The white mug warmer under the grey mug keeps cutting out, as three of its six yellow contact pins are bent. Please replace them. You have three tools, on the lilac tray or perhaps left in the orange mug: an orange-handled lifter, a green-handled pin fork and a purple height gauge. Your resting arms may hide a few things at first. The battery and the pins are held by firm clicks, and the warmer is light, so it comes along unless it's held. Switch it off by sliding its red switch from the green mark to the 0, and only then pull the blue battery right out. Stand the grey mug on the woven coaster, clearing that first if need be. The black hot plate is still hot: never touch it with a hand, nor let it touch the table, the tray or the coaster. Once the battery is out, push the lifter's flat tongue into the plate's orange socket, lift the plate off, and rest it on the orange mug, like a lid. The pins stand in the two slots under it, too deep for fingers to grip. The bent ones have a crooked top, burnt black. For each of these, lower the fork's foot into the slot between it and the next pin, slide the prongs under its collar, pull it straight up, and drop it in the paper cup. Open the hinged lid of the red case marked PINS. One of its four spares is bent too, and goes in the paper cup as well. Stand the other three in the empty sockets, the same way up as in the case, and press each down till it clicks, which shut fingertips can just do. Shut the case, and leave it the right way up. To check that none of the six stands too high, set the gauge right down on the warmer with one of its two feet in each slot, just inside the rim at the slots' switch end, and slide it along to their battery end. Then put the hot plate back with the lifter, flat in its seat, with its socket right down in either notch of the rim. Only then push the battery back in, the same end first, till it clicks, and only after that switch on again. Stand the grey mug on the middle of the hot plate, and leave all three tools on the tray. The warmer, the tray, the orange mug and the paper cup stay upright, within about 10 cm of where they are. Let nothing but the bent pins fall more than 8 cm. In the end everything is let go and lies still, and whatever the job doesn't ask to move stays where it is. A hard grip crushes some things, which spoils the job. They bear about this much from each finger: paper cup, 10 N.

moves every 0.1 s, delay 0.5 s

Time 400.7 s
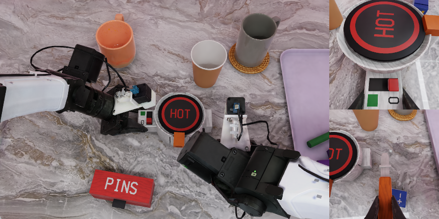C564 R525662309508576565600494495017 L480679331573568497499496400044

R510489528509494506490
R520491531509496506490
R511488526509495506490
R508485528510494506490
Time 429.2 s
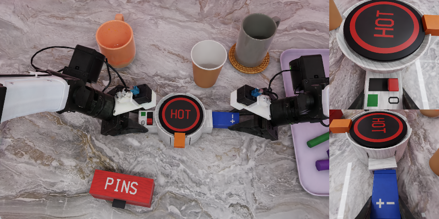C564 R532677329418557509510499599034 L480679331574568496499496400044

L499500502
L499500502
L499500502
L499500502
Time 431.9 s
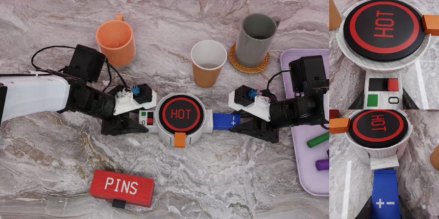C564 R532677327421561511514501599034 L480679331574567496498496400044

R492500502501493511490
R493501502501493510490
R495500500501495508490
R498499500501497505490
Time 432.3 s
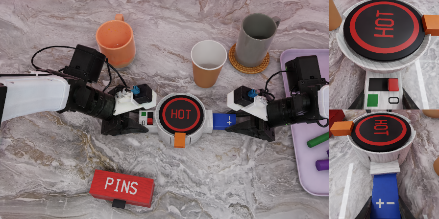C564 R529678328416554506508501600034 L480679331574568496498496400044

R499499499501499503490
hold
hold
R494498499501499503490
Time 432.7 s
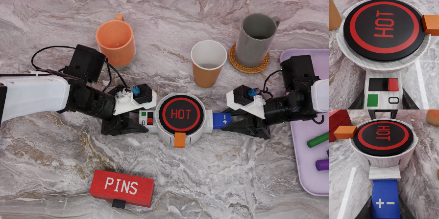C564 R527679329412547501501501600034 L480679331574568496498496400044

R489498500501500504490
R489498499501500504506 L500501499
R490497499501499504500 L500502498
R492496498501499503500 L501503496499500501490
R491496498501498503500 L501504495
R489495497501497504500 L501505494498501501490
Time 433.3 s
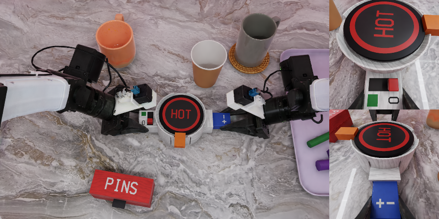C564 R527679330411546500500500600034 L480679331574568496498496400044

R488493496502497505500 L502506493
R486492495502496505500 L506503492498502499490
R485491494502496506500 L509501492499503497490
R484490493502495507500 L513498492500504496490
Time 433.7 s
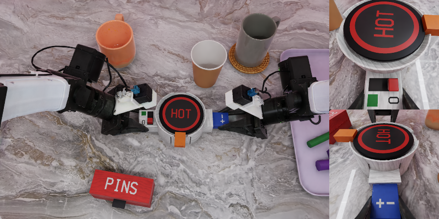C564 R526679330410545501501500600034 L480679331574568496499496400044

R482488493502495507500 L517495492500506494490
R484488493502495507500 L516495492500506494490
R485488493502495507500 L516495492500505494490
R485488493502495507500 L516495492500505494490
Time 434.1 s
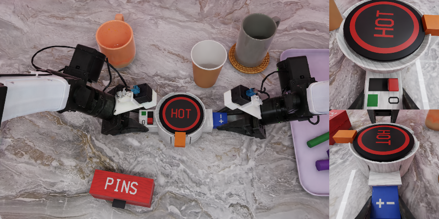C564 R525679330410544501501500600034 L480679331574568496499496400044

R485488493502495507500 L516495492500505494490
R485488493502495507500 L516495492500505494490
R485488493502495507500 L516495491500505494490
R487489494502495506500 L512498492499504496490
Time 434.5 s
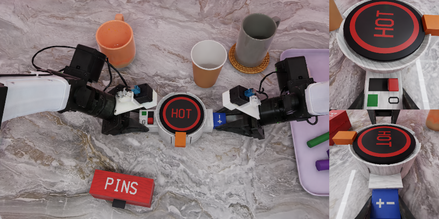C564 R524679330410544501501500600034 L480679331573568497499496400044

R490491495502496505500 L508501492498503498490
R490491495502496505500 L508501492499503498490
R492492496501497505500 L505503493498502499490
R494493497501497504500 L502505493498501500490
R496494497501498503500 L500506493497501501490
R498495498501498503490 L499504495498500501490
R499496499501499502490 L498502498
R501497499 L498500499499499500490
R500497499501499501490 L498500500
R500497499
R500497499
R500497499 L499500498
R500497499 L500500498
R500497499
R499497499 L499500498
R499497499
R499498499
R499498499
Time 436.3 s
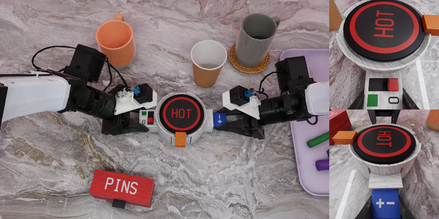C564 R524679330410544501501500600034 L480679331573568497499496400044

R499498499
R499498499
R499498499
R499498499
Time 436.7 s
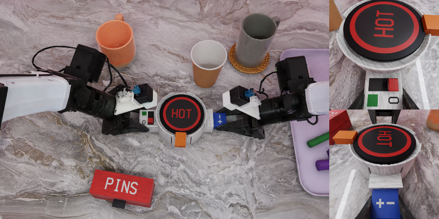C564 R524679330410544501500500600034 L480679331574568497499496400044

R499498499
R499498499
R499498499
R499498499
R499498500
R499498500
R499498500
R499498500
R499498500
R499498500
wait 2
L500499500500500500517
L500499500500500500517
L500500500500500500515
L503497504504502499500
L505495505506503498500
L505495505506503498500
L504485505506503498500
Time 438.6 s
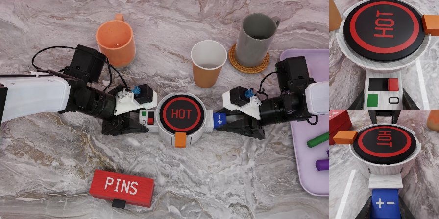C564 R524679329410544500500499600034 L480679330573568496500494400052

L504476504505503498500
L503469502504502499500
L502464500504501499500
L501467496503501500500
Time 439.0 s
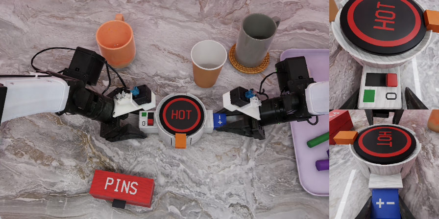C564 R524679329410544500499499600034 L479680329572569495502491400060

L500471493
L500482494
L501489497
L502494499
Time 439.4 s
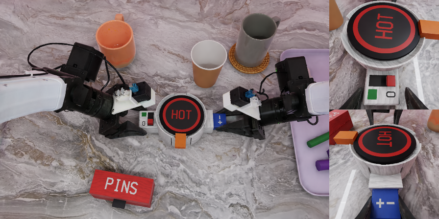C564 R524679329410544500500499600034 L479675330573568496501494400060

L502495501
L503494502
L503494502
L503495502
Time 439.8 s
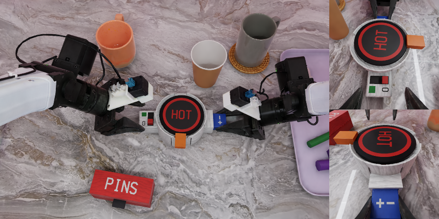C564 R524679329410544500500500600034 L479668328573568498501496400060

L502496501
L501497500
L501498500
hold
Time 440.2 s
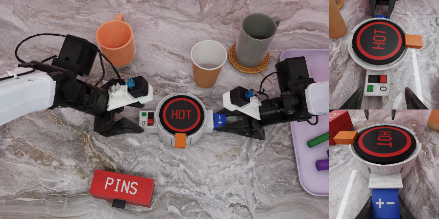C564 R524679329410544500500500600034 L478668328573569497501495400060

hold
hold
L502502500501501500484
L503504500502501500484
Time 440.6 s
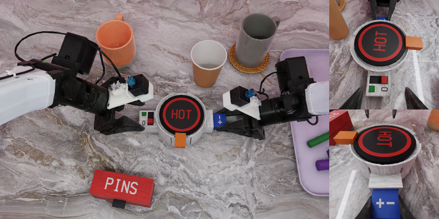C564 R524679329410544500500500600034 L479667328573569498501496400060

L504506500502502500475
L504508500502502500483
L504511500501501500487
L504513500501501500495
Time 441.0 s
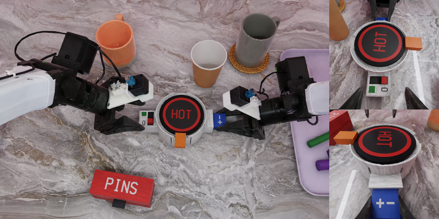C564 R524679329410544500500500600034 L479666328573569498500496400056

L504515499
L503518498
L503522497497499501500
L502524496496499502500
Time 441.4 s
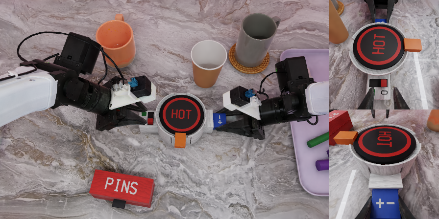C564 R524679329410544500500500600034 L480666328573568498498498400027

L501523496495499502500
L499520496495498502500
L498518496495498501500
L498517496495498501500
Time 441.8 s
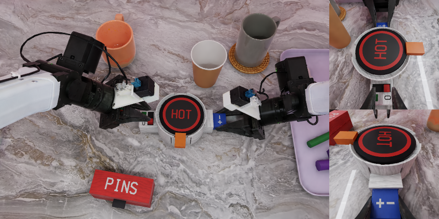C564 R524679329410544500500500600034 L482666329574568499497503400023

L497517495495498501500
L497517494494498501500
L497515495495498501500
L499508498497499501500
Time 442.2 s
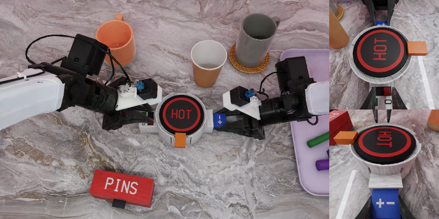C564 R524679329410544500500500600034 L483668329573568499496503400023

L500502500
hold
hold
L500500501500500500477
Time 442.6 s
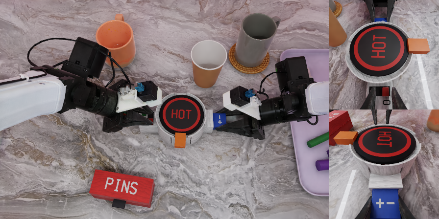C564 R524679329410544500500500600034 L483670329573569498497501400023

L500500501500500500477
L500500501500500500492
L500500500500500500492
L500500500500500500492
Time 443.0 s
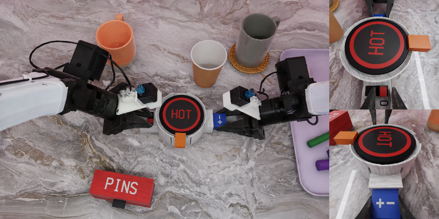C564 R524679329410544500500500600034 L483672328573569497498499400023

L501500504
L501500508
L501500508
L502499509
L502500508
L502499509
R498500499 L502499509
